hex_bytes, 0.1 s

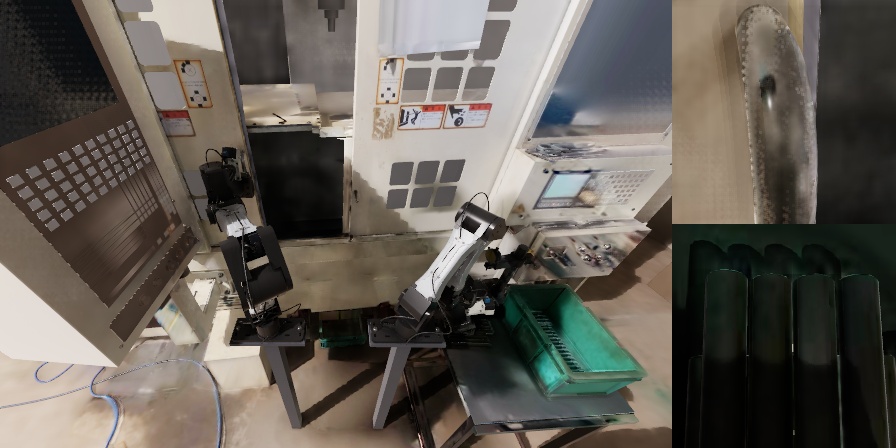R 456 846 506, 62 78 -6, -8 -1 -100, 63. L -289 403 755, 7 9 99, 100 0 -7, 12. Camera 869, 0 62 78, 100 0 0

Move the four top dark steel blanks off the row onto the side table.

7F580380B80080080068A800800800800800800FFF
